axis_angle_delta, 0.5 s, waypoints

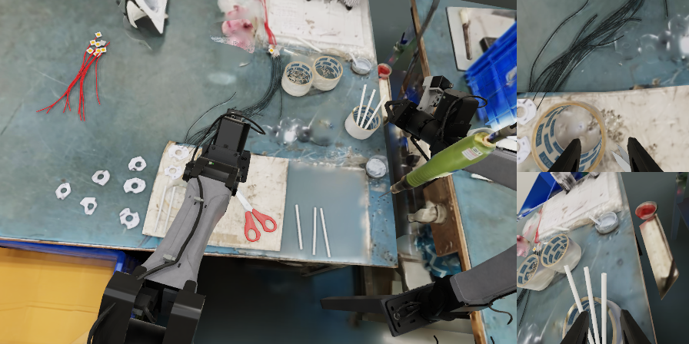R 487 -400 103, 84 -3 -55, -31 -84 -44, 31. L 439 68 88, 51 -23 -83, -41 -91 0, 45. Camera 141 162 755, 34 -21 -92, -27 -96 12

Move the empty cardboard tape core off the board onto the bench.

right position: 0.0 0.0 0.1; rotation: 0.09 0.58 0.81 0.5; gripper: 3.0
left position: -0.7 -0.2 -4.6; rotation: 0.49 0.87 -0.10 5.6; gripper: 4.4
